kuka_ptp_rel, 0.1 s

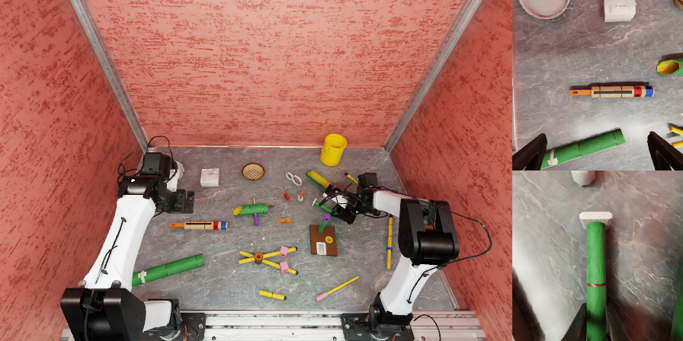R joints -4 108 61 -25 -28 -55, 385 -252 15, 30 44 -85, 83 -56 0, 15. L joints 0 76 74 -65 0 0, 298 305 205, 39 0 -92, 0 -100 0, 94. Camera -116 61 883, 63 -1 -77, 0 -100 1

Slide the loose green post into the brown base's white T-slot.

R: PTP_REL {A1 0.00, A2 -1.26, A3 2.69, A4 -4.01, A5 -0.26, A6 1.34}
R: GRIP(0.0)
